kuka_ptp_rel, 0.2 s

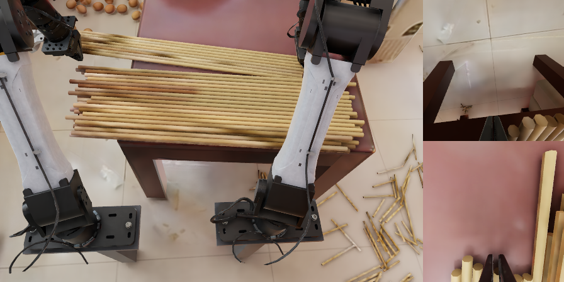R joints -16 127 93 -55 16 78, 390 -341 15, -6 -26 -96, -100 8 4, 8. L joints 14 133 101 -55 11 -71, 447 262 2, 9 -16 -98, 99 -9 11, 3. Camera -124 -36 608, 46 -6 -89, -5 -100 4

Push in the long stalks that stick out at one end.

R: PTP_REL {A1 0.06, A2 0.06, A3 0.24, A4 -0.27, A5 0.06, A6 -0.04}
L: PTP_REL {A1 0.00, A2 -2.09, A3 1.31, A4 -4.00, A5 -0.34, A6 0.06}
L: GRIP(3.1)
